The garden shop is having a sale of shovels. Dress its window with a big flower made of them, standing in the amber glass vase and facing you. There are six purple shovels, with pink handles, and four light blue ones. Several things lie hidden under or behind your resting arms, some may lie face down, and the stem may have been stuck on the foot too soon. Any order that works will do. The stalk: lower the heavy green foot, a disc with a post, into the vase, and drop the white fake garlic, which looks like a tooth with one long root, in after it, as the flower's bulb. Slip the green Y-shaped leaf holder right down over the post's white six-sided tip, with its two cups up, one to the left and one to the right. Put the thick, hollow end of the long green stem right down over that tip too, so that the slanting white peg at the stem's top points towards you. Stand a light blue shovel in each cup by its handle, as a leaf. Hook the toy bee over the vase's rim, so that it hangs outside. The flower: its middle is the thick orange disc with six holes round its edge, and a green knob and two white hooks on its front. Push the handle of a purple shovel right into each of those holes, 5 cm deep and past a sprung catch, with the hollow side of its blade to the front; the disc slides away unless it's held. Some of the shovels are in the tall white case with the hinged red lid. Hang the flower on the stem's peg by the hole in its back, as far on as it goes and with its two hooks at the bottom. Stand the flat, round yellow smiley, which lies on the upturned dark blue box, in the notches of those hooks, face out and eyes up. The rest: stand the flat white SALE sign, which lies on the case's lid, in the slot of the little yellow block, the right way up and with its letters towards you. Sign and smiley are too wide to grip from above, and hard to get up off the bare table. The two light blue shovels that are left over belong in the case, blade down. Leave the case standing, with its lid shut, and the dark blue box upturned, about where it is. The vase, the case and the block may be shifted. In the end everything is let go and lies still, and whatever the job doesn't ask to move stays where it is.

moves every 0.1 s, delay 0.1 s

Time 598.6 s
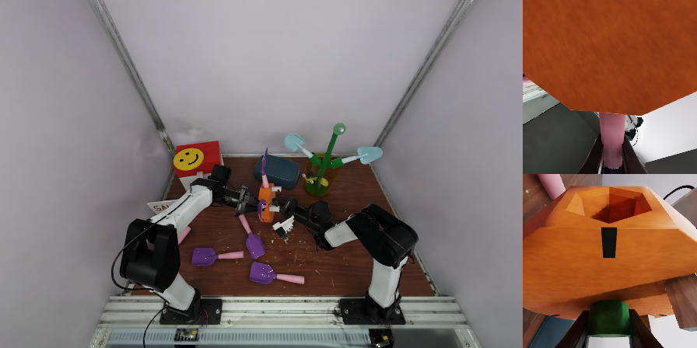C550 R515673352418506557480404482032 L503650333594530486530438573018

R491480492506494505490 L498517507502498506490
R492480493506494505490 L498517507502498506490
R494486495504496503490 L499512505502499504490
R496491497503498502490 L499508503501499503490
R499497499501499501490 L500503502501499501490
R501502502499500500490 L500499500501500500490
R501502501 L500499500501500500520
R500501501 L500500500501500500520
R500501501 L500500500501500501517
R506509507497505498490
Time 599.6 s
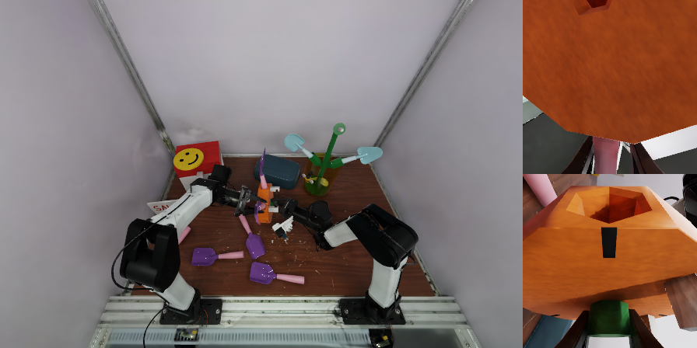C550 R512669350415502552484404477032 L503650333595529486530438573036

R512519512494508496490
R514523514493509495490
R513523513493509495490 L488497501
R511522510493508495490 L477494503
R509520508494506496490 L461494502505499503505
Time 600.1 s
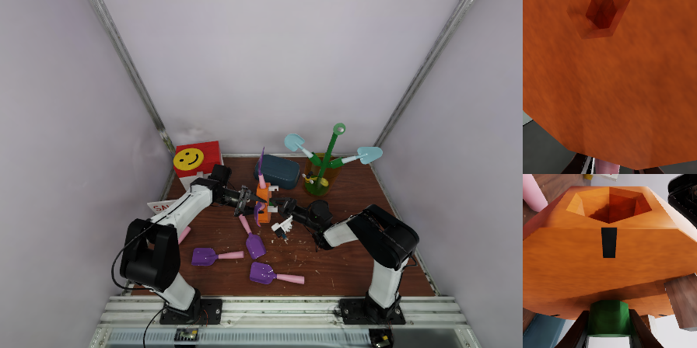C550 R512668350414501552485404476032 L502650333594530486530437572036

R507517504495504497490 L450496499509498504505
R504513501497502498490 L448505488517499509500
R501511498 L451512481523501513500
R506500492 L453517476529503517500
R512489486 L454518472532504519500
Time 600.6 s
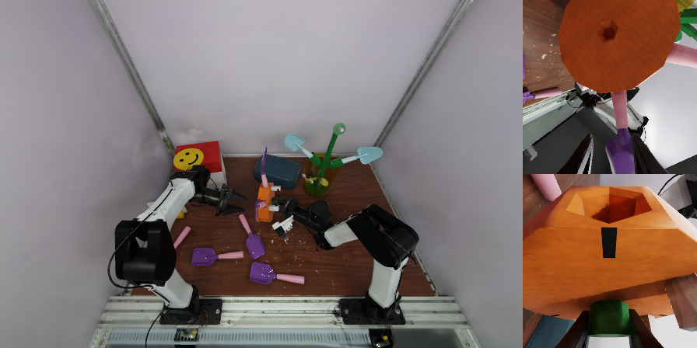C550 R514672352418506556481404482032 L484651335592539497533428561040

R522470476501500501490 L454521473532505522500
R529447470505501503490 L455525475531506523500
R530430472508505507490 L455528477529508526500
R528427477509508509490 L455531478528509527500
R519431495507513511490 L455531479527511529500
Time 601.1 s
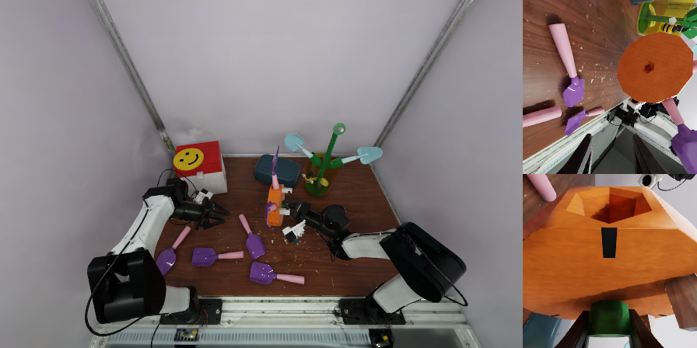C550 R525659342420503560481404480032 L466659327579559513554422531040

R513436510505517513490 L454532480526512531500
R508436522504520516490 L454532482524514532500
R504427525505520519490 L453532483523515534500
R506426520507518519490 L452532485520515535500
R509429515507516518490 L450531486518516536500
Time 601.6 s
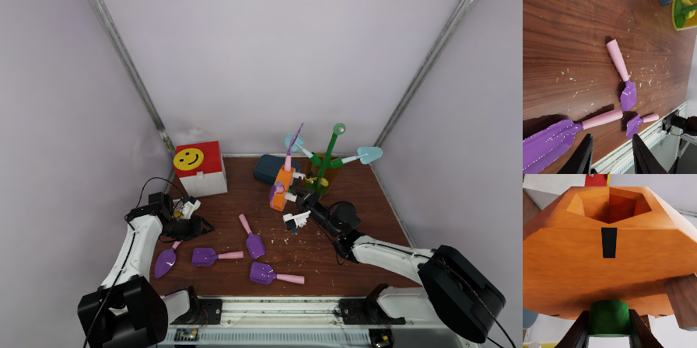C550 R527639346434489575491403477032 L449669320557578525581441503040

R509448507506511514490 L449528488515516537500
R506463502505506510490 L447527489513516538500
R504472499504503507490 L446523490510516539500
R502474497505501506490 L444521491508516540500
R500474496505500505490 L442516493506515540500
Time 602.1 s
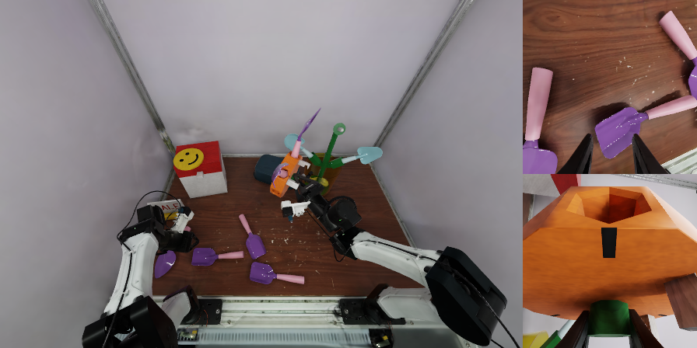C550 R529630350446482582496403477032 L431679315525591532596480481040

R499473495506499505490 L440513494504514540500
R499473495506499505490 L447508496502511535500
R500478496505499504490 L454504498501509531500
R501486498503499503490 L468501499501506521500
R500495499 L479499500501503514500
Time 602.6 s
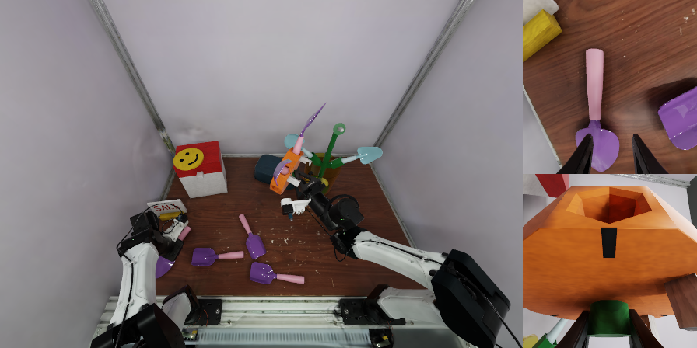C550 R529624350446477581500404473032 L415683313493594534592519466040

L487498500501501508500
L491499499500500505500
L493500499500500504500
L494500499501499503500
L496500499
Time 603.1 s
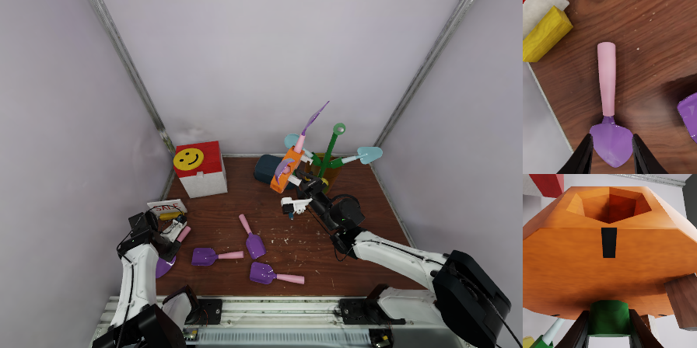C550 R529623350446476581502404472032 L411682313487593534590526464040

R500502501 L497500499
R500502501
R500502501
R499503500
R499503500
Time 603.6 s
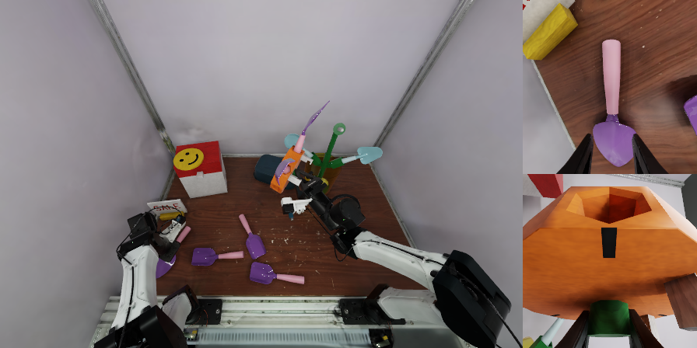C550 R529623349446475581502404472032 L410682313485593535590528465040

R499502500
R500502501
R500502501
R500502501
R499502500
R499502500
R500502500
R500502501
R500502501
R500502500
R500502501
R500502500
R500502500
R500502500 L500508503499500501500
R500502501 L499517507498500502500
L498524509498499503500
R500502500 L496523511499498503500
L494518512501498504500
L493512513502498504500
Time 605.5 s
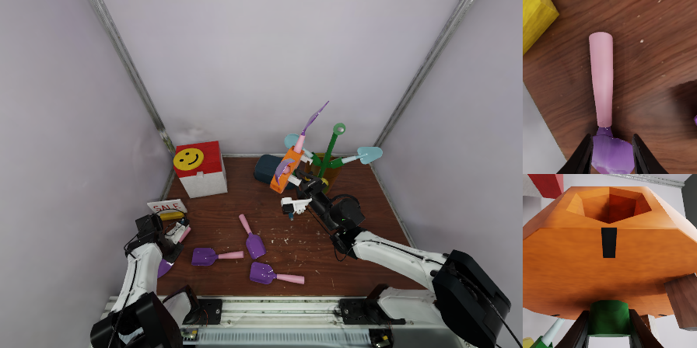C550 R529623349446475581502404472032 L411690313485594531589527464040

L494508512502498504500
L495507510502498503500
L496507508501498502500
L497508506
L497508506
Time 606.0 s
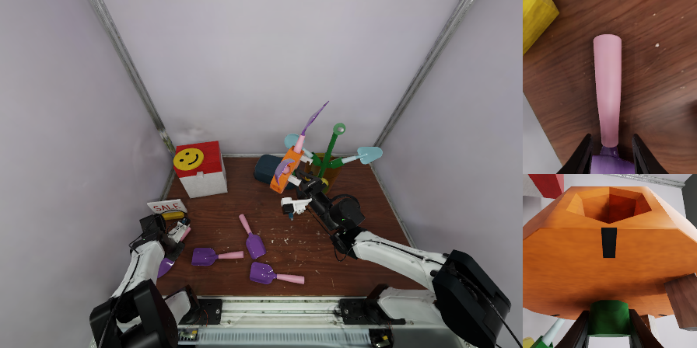C550 R529623349446476581502404472032 L409694316482593532589529465040

L497508506
L498507506
L498504505
L499502503
L500501502
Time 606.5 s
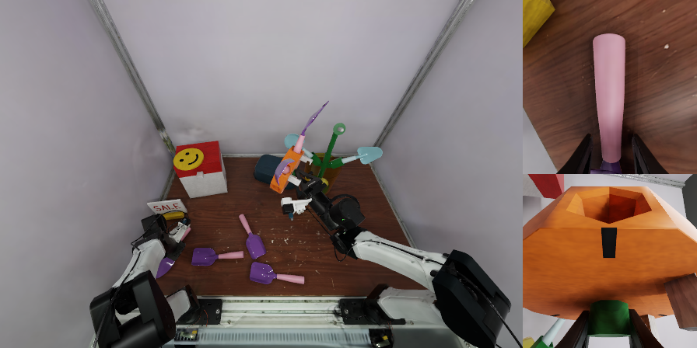C550 R529623349446476581502404472032 L408696317482593532589529465040

hold
hold
hold
hold
L500501501500499500460
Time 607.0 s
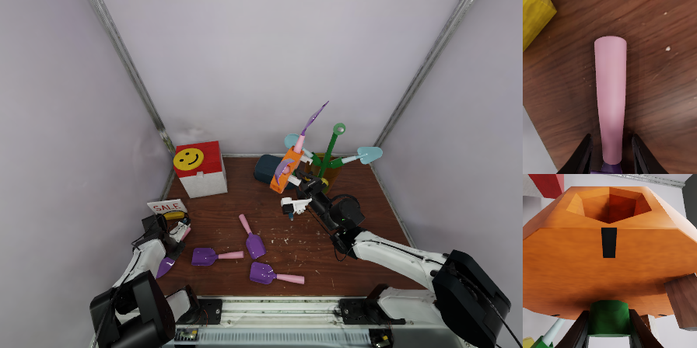C550 R529623349446476581502404472032 L408697317481593532589530465040

L500501500500500500460
L500500500500500500482
L500500500500500500483
L500500500500500500483
L500500500500500500483
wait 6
L503487500500501499490
L505473499500501498490
L523464499500505489490
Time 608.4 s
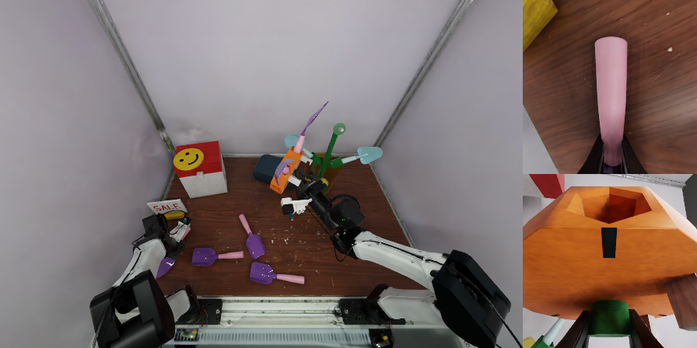C550 R529623349446476581501404472032 L408697318481593532589530466018

L538457500502507482490
L559460498501510471490
L574464493499511464490
L582461491498510460490
L584455491498509458490
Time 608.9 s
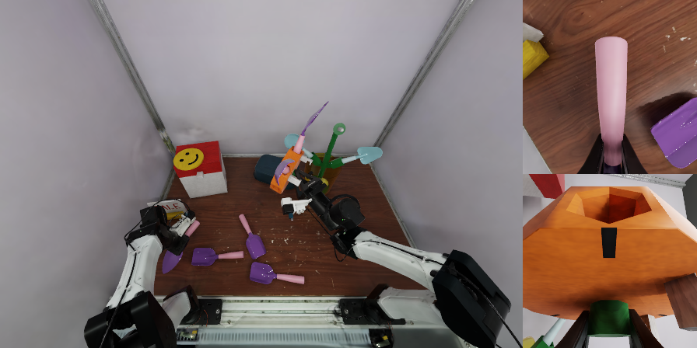C550 R529623349446476581501404472032 L423684319506594533590509457018

L583446492497507457490
L581441493495506457490
L579437492492506458490
L577435491488506458490
L574434490484506459490
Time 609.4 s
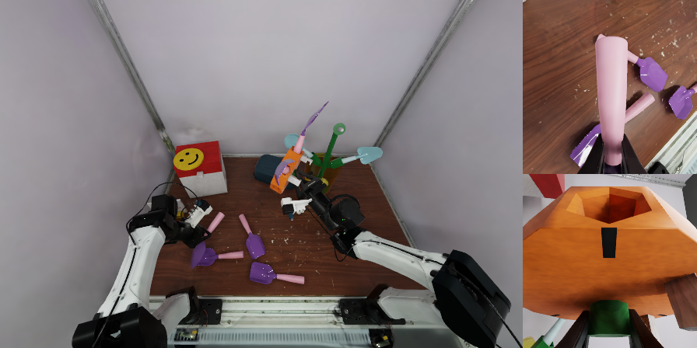C550 R529623349446476581501404472032 L452667319551582527579469447018

L572431490482506460490
L570430488478506462490
L568428487475507463490
L565431487474508467490
L563434488473508470490
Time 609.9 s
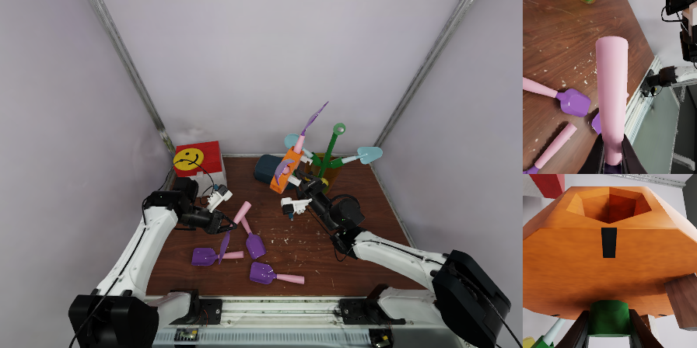C550 R529623349446476581501404472032 L480646317582558504551431450018

L554446493479506478490
L546456499485503484490
L528468503492500489490
L515476505496499492490
L506481505499499493490
